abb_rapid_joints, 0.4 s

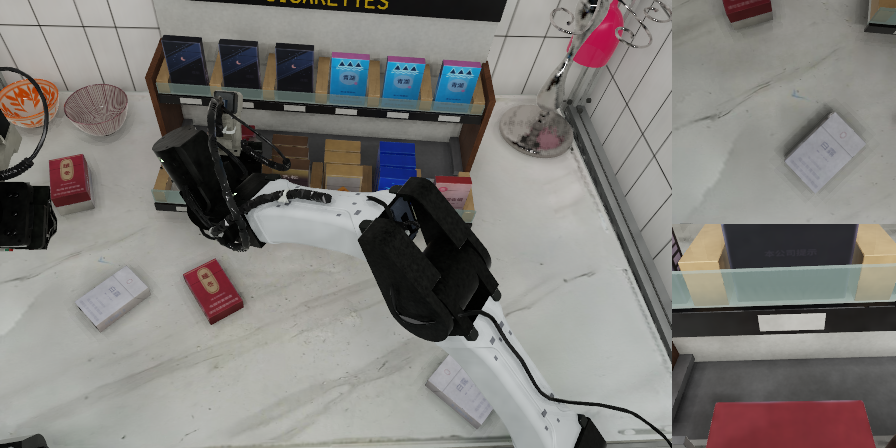R joints 53 139 109 0 53 26, 482 99 140, 95 -8 -31, -9 -100 -2, 49. L joints 8 63 65 -61 4 7, 269 328 219, 49 1 -87, 0 -100 -1, 71. Camera -120 3 742, 59 -7 -80, -5 -100 5
T_ROB_R: MoveAbsJ [52.6,138.9,109.3,-0.4,53.4,26.1], vmax, fine, tool0;
T_ROB_R: g_MoveTo 49.3;
T_ROB_L: MoveAbsJ [8.1,63.4,64.5,-60.9,3.9,6.6], vmax, fine, tool0;
T_ROB_L: g_MoveTo 71.3;

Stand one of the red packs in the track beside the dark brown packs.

T_ROB_R: MoveAbsJ [52.3,140.8,110.1,-1.5,53.0,26.6], vmax, fine, tool0;
T_ROB_R: g_MoveTo 38.4;
T_ROB_L: g_MoveTo 72.4;
